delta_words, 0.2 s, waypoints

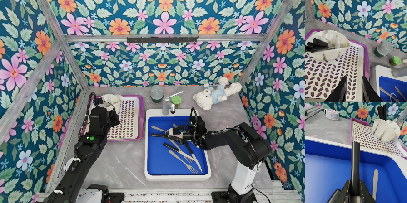R 72 814 408, -95 30 11, 2 -27 96, 15. L -206 662 463, 4 46 89, 94 -32 12, 24. Camera 892, -1 78 63, 100 1 0

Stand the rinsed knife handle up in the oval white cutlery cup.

R left 9 up 41 away 8 tipaway 11 ccw 8 tipleft 8 close 15 L right 25 down 2 near 20 tipaway 3 cw 2 tipright 5 open 22
